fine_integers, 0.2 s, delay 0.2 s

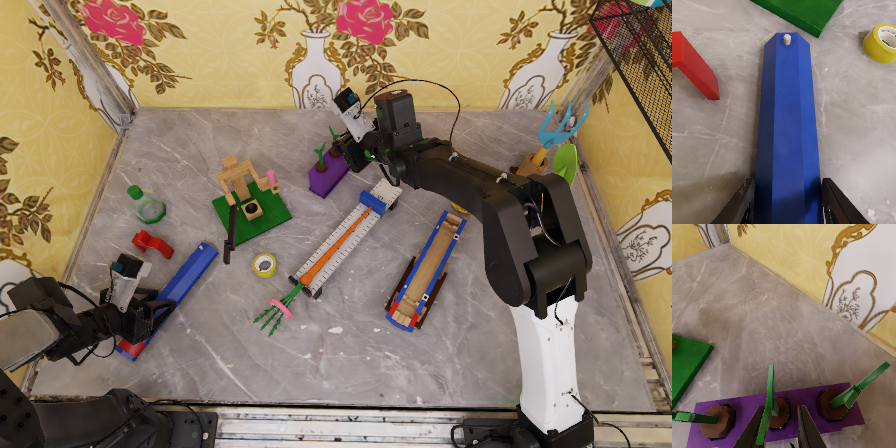R 551 4 114, 57 63 -52, 74 -67 -1, 20. L 227 351 24, 57 -44 -70, -47 -87 16, 47. Camera 10 -9 726, 49 3 -87, 2 -100 -2
55061,422,11405,-22325,-9807,-12392,2048,22742,35135,2445,25639,-5644,10056,4748

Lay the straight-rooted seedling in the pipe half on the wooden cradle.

54944,675,11310,-22341,-9845,-12384,2016,22739,35110,2438,25633,-5640,10057,300
